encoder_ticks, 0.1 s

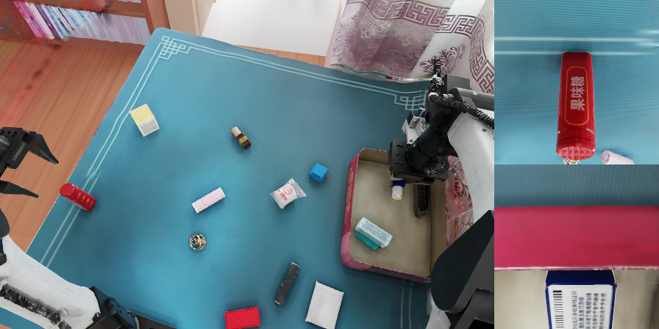R joints 3 132 113 -72 0 -2, 446 -207 59, 0 0 -100, 9 -100 0, 26. L joints 55 113 97 -92 13 -34, 204 456 131, 2 -37 -93, 100 2 1, 67. Camera 94 18 699, 40 13 -91, 30 -95 0
2079,3549,3335,1234,2046,2022,26,2675,3332,3147,1006,2197,1663,67

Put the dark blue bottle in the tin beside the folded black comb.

2080,3561,3310,1274,2046,2023,20,2675,3332,3147,1006,2197,1663,68
